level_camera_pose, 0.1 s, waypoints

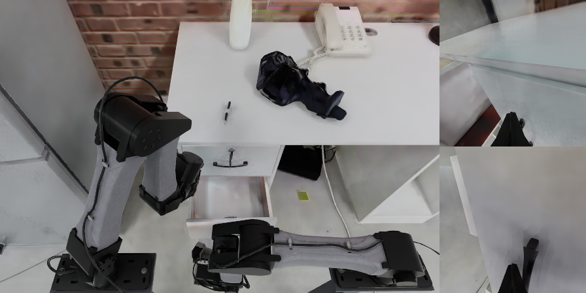R 33 940 303, 0 48 88, 1 -88 48, 0. L -76 707 444, 15 62 77, 21 -78 58, 0. Camera 1002, 1 80 60, 100 -1 0
R508735326500548588501412548000 L481677361515562577521422558000

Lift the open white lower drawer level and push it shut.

R512727337511542590502409542000 L481677361516562577521422558000
